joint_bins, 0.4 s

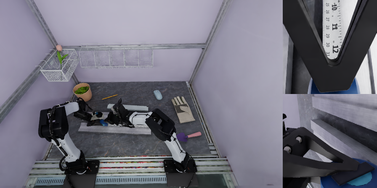R joints 53 124 79 12 -29 72, 278 197 87, 6 88 -48, -3 -48 -88, 0. L joints 9 106 62 -58 43 110, 280 231 51, -5 -71 -70, -100 7 0, 28. Camera -123 -58 877, 63 -1 -77, -1 -100 0

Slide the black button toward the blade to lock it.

128 127 127 128 128 128 0 128 128 128 128 128 128 0
